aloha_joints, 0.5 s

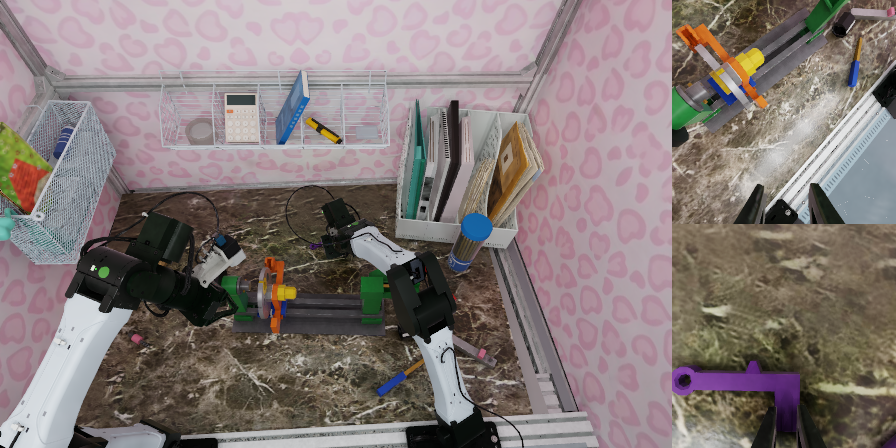R joints 25 133 102 -30 5 8, 509 -80 16, 46 13 -88, 28 -96 0, 15. L joints -24 79 99 -89 23 12, 213 137 301, 13 -48 -87, -67 -68 28, 29. Camera -88 -45 979, 57 -3 -82, -5 -100 0
[-0.423, 1.385, 1.730, -1.556, 0.397, 0.210, 0.31, 0.437, 2.329, 1.780, -0.523, 0.089, 0.136, 0.16]

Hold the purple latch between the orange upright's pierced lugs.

[-0.423, 1.385, 1.730, -1.556, 0.397, 0.210, 0.31, 0.358, 2.155, 1.760, -0.590, 0.014, -0.084, 0.00]
